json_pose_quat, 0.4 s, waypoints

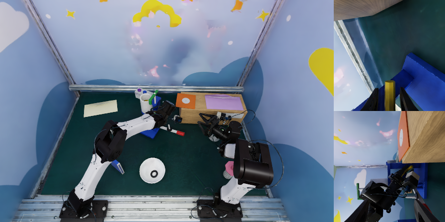R 388 -245 183, 71 70 -4, -4 -2 -100, 66. L 506 -42 86, 78 -3 -63, -61 23 -76, 31. Camera -131 -47 880, 63 -2 -77, -1 -100 2
{"right": {"position": [0.388, -0.245, 0.183], "rotation": [0.640, -0.663, 0.285, -0.264], "gripper": 0.066}, "left": {"position": [0.506, -0.042, 0.086], "rotation": [0.330, -0.556, 0.712, -0.275], "gripper": 0.031}}

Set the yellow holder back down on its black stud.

{"right": {"rotation": [0.640, -0.663, 0.285, -0.263], "gripper": 0.067}, "left": {"position": [0.508, -0.042, 0.082], "rotation": [0.331, -0.558, 0.710, -0.273], "gripper": 0.022}}
